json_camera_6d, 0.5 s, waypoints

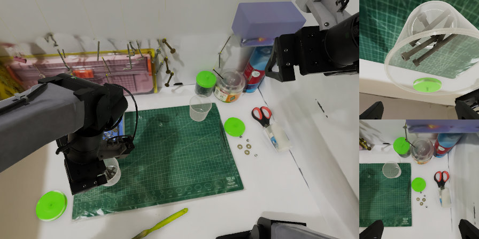R 209 -96 364, -12 4 99, 99 -12 12, 92. L -235 123 468, -41 61 68, 49 78 -40, 87. Camera 558, 6 -52 -85
{"right": {"position": [0.209, -0.096, 0.364], "rotation": [-0.119, -0.993, 0.026, 0.986, -0.115, 0.120], "gripper": 0.092}, "left": {"position": [-0.235, 0.123, 0.468], "rotation": [0.769, -0.166, 0.618, 0.488, 0.776, -0.399], "gripper": 0.087}}

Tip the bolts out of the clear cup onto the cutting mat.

{"right": {"position": [0.209, -0.096, 0.364], "rotation": [-0.119, -0.993, 0.026, 0.986, -0.115, 0.120], "gripper": 0.092}, "left": {"position": [-0.201, 0.099, 0.470], "rotation": [0.721, 0.419, 0.552, -0.097, 0.850, -0.518], "gripper": 0.088}}
